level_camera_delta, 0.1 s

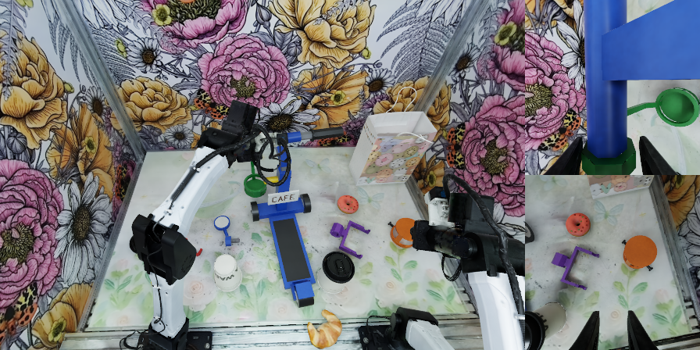R 407 622 325, 8 81 58, 99 1 -14, 26. L -23 566 598, 25 66 71, 12 71 -70, 53. Camera 860, 0 77 64, 100 0 0

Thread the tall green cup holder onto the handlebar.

R500500500500500500501 L508499500501503499524
